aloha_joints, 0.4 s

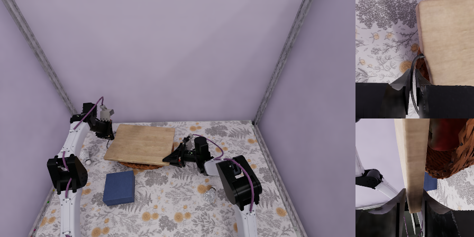R joints 18 123 65 37 -55 73, 404 -6 118, 26 94 -20, -5 -19 -98, 24. L joints 5 146 145 -61 21 12, 567 305 106, 47 -32 -82, -27 -94 21, 7. Camera -75 -62 885, 71 0 -71, -2 -100 -1
[0.096, 2.556, 2.528, -1.062, 0.365, 0.218, 0.08, 0.315, 2.140, 1.140, 0.646, -0.954, 1.282, 0.29]

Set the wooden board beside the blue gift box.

[0.099, 2.572, 2.540, -1.056, 0.379, 0.218, 0.00, 0.315, 2.150, 1.136, 0.658, -0.950, 1.278, 0.00]
